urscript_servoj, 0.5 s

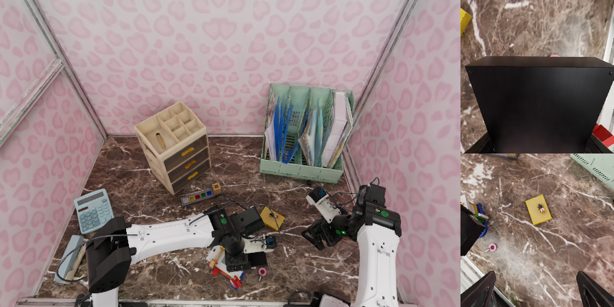R joints -22 62 55 -71 -32 -55, 214 -299 185, 37 42 -83, 61 -79 -13, 95. L joints -65 110 85 -51 6 20, 154 -83 96, -1 -26 -97, -100 -6 2, 77. Camera -103 -57 912, 63 2 -77, 1 -100 -1
servoj([-0.3917, 1.0908, 0.9686, -1.2373, -0.5547, -0.9628]) # right
rq_move(3) # right
servoj([-1.1389, 1.9220, 1.4819, -0.8870, 0.1122, 0.3485]) # left
rq_move(50) # left

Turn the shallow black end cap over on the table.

servoj([-0.1884, 1.0924, 0.8600, -0.9718, -0.9245, -0.9167]) # right
rq_move(1) # right
servoj([-0.8777, 1.6130, 1.0541, -0.3007, 0.4764, 0.5016]) # left
rq_move(89) # left
